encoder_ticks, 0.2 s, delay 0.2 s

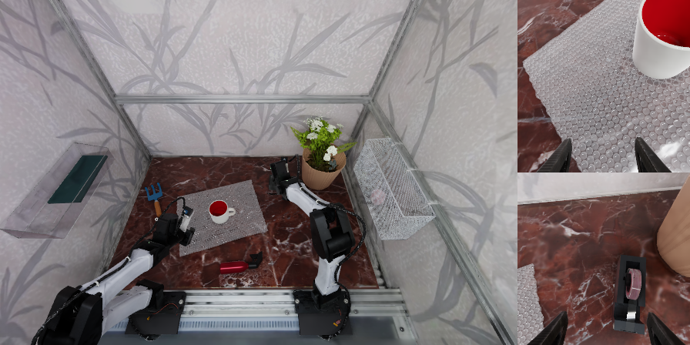R joints 21 108 77 -20 18 20, 477 -182 128, 67 -8 -73, -11 -99 1, 73. L joints -16 60 21 -7 -3 11, 275 235 73, 67 -14 -73, -37 -91 -17, 58. Camera -117 -71 939, 62 0 -78, 0 -100 0
2282,3272,2925,1816,2252,2271,73,1871,2736,2285,1970,2016,2173,58

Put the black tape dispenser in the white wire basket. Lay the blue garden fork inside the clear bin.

2264,3273,2899,1850,2277,2289,76,2000,2826,2349,2011,2039,2131,58
